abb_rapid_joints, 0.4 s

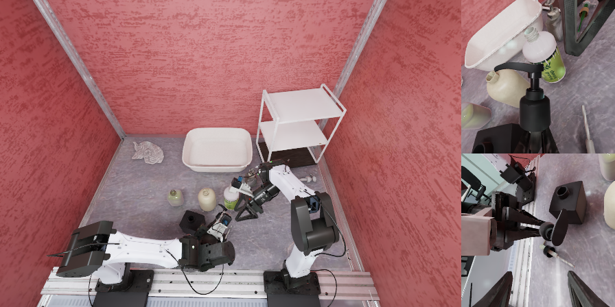R joints 15 99 70 -83 -57 -75, 200 -108 171, -40 76 -51, 83 6 -56, 60. L joints -83 95 55 -22 -56 -29, 180 -24 128, 85 -16 -50, -39 -82 -41, 11. Camera -110 -89 898, 64 1 -77, 1 -100 0
T_ROB_R: MoveAbsJ [14.5,99.0,70.5,-83.4,-56.9,-74.9], vmax, fine, tool0;
T_ROB_R: g_MoveTo 60.0;
T_ROB_L: MoveAbsJ [-83.4,95.5,55.1,-22.1,-56.2,-29.4], vmax, fine, tool0;
T_ROB_L: g_MoveTo 10.7;

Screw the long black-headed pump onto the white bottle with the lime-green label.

T_ROB_R: MoveAbsJ [17.0,101.3,71.6,-81.9,-58.1,-70.8], vmax, fine, tool0;
T_ROB_R: g_MoveTo 59.7;
T_ROB_L: MoveAbsJ [-87.4,93.4,49.4,-15.6,-59.4,-21.1], vmax, fine, tool0;
T_ROB_L: g_MoveTo 4.6;
